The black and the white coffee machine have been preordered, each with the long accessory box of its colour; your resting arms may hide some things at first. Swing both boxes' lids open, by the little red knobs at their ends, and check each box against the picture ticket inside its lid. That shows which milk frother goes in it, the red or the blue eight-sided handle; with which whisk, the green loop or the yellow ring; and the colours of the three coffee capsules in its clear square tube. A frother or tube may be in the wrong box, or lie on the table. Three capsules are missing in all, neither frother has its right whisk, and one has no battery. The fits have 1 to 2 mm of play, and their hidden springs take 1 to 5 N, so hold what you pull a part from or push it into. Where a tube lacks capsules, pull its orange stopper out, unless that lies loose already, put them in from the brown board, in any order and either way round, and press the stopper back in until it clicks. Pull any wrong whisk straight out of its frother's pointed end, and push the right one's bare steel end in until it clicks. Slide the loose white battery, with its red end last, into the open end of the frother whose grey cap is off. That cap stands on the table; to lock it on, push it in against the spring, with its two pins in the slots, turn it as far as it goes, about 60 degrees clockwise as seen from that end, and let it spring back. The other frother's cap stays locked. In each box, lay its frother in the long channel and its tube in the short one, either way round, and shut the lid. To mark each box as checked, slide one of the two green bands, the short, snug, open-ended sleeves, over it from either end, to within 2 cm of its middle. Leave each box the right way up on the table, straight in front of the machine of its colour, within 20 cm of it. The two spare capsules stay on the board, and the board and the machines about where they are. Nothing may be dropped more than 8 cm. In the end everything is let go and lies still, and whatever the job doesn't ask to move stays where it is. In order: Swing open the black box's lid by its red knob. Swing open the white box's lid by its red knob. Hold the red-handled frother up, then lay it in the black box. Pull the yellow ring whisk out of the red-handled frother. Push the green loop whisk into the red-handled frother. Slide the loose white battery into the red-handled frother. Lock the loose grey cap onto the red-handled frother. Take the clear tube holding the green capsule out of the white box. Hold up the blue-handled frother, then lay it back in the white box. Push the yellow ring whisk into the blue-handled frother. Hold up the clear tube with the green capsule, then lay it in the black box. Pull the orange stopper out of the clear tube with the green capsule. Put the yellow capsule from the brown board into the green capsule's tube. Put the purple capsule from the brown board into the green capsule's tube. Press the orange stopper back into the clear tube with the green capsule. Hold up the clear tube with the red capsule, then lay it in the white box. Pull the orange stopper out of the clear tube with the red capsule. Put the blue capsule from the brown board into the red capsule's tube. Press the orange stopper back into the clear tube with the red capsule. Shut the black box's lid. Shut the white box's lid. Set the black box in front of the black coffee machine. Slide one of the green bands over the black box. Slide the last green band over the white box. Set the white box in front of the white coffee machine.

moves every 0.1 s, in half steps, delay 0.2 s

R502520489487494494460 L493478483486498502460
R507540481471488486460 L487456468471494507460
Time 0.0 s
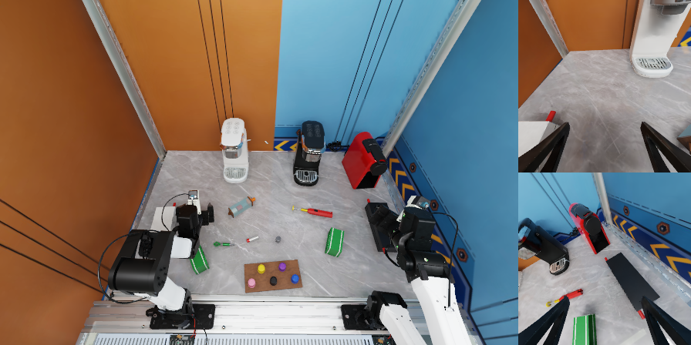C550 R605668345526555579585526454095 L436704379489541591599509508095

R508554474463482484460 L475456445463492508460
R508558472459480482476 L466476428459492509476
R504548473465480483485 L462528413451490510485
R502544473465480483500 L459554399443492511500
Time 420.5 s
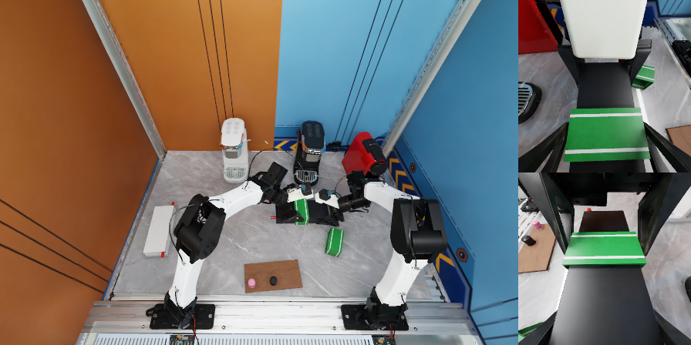C550 R553699364420560502502498600081 L541693363576565496495500400094

L484520499498496511500
L464498500499496508500
L443474501499498506500
L439458500
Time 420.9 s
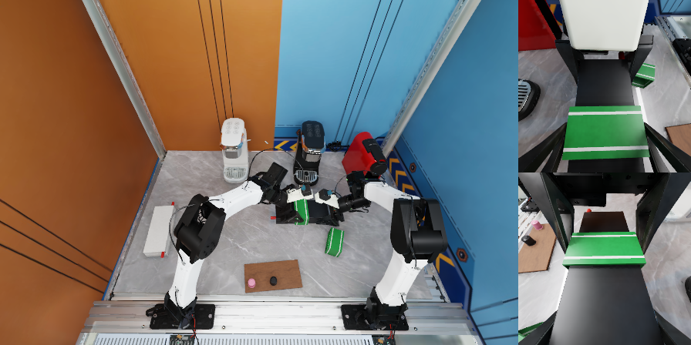C550 R553699364420560502502498600081 L539695363574567496496498400094

L427438500504494499500
L422432492506492497500
L425438486504492497500
R510502511498504500490 L421460484503484495500
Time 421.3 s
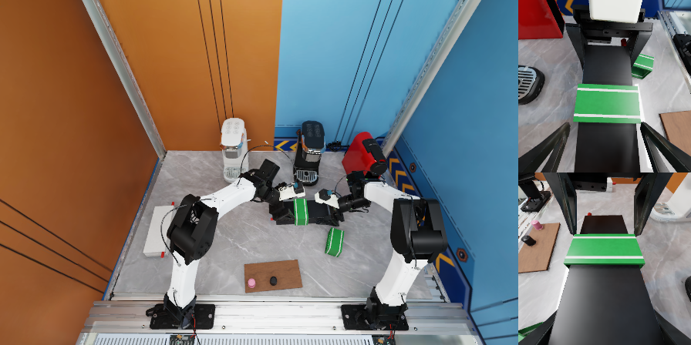C550 R553699364420560502502498600081 L529690363572569498500497400094

R520504523500510502490 L416482483503476495500
R528506534500514502490 L414496479503472495500
R533510543501516504490 L420490493507466495500
R539512551501518504490 L421484503511464492500
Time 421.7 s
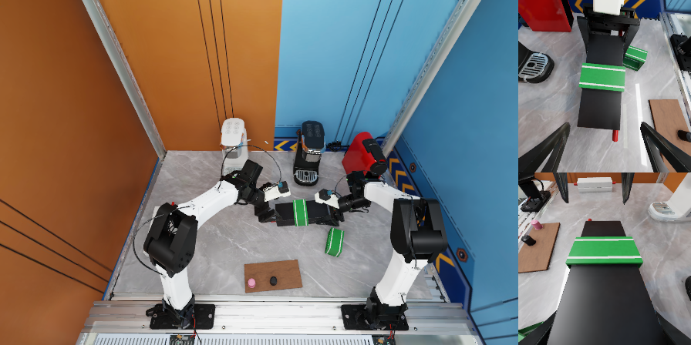C550 R554699364420560504503498600081 L514689359571570504510495401094

R537514553499518504490 L424484506513462492500
R533516553499518506490 L420486507511462494500
R531516554501518506490 L420488505511460494500
R531516552501516506490 L422488505511462494500
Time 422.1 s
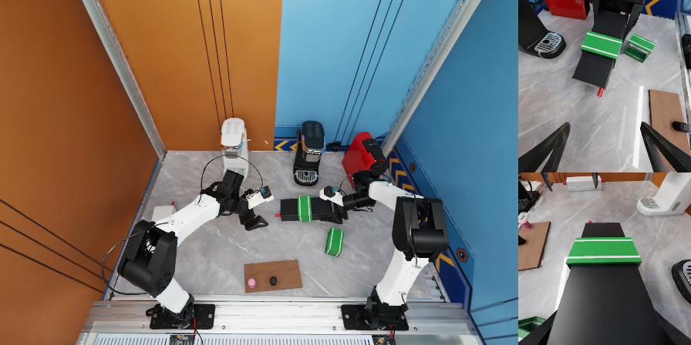C550 R559700369421560510511499599081 L501690356570569518528496404094

R531516552501516506490 L419492503511462494500
R531516554503516506490 L417492503511462494500
R531514552503516508490 L417494503512462496500
R526516548503514506490 L417494501510462496500
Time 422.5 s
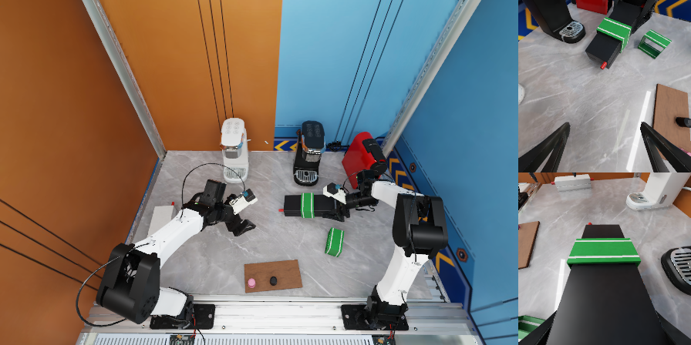C550 R563703374421560516520500598081 L486691354565568534548498413094

R521518543503512506490 L415494500510462496500
R516518538505510505490 L415496498510462496500
R513520532505508505490 L414498496510462496500
R513522528505506505490 L414498496510464498500
